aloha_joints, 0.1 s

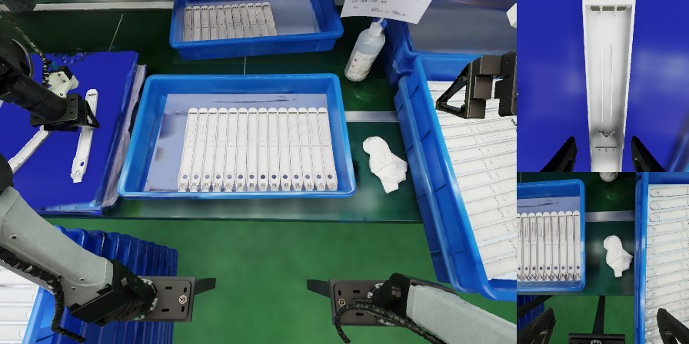R joints -13 76 97 -85 -7 -10, 270 -291 331, 45 2 -89, -1 -100 -3, 93. L joints 30 119 96 -58 5 20, 386 452 100, 18 0 -98, 16 -99 3, 52. Camera 55 3 588, 39 1 -92, 2 -100 -1
[0.515, 2.079, 1.677, -1.014, 0.092, 0.346, 0.56, -0.223, 1.334, 1.696, -1.479, -0.121, -0.182, 1.00]

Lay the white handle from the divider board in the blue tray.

[0.512, 2.084, 1.683, -1.001, 0.092, 0.349, 0.55, -0.223, 1.334, 1.696, -1.479, -0.121, -0.182, 1.00]
